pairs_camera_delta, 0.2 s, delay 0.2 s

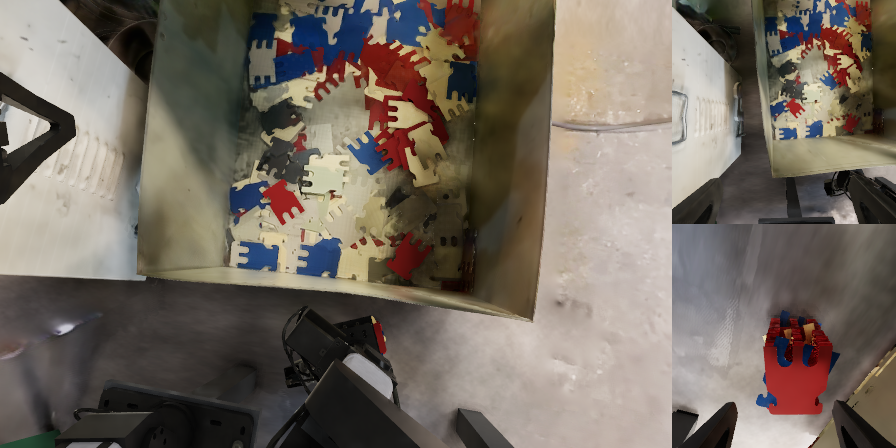R 40 220 658, 7 17 98, -24 -95 19, 72. L -222 -69 246, 17 -28 95, 98 14 -13, 92. Camera 803, -8 -17 -98

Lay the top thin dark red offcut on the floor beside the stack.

R: position x=+3 y=+2 z=+0 rotation rx=-0.4 ry=+1.1 rz=-0.1 grip=-1
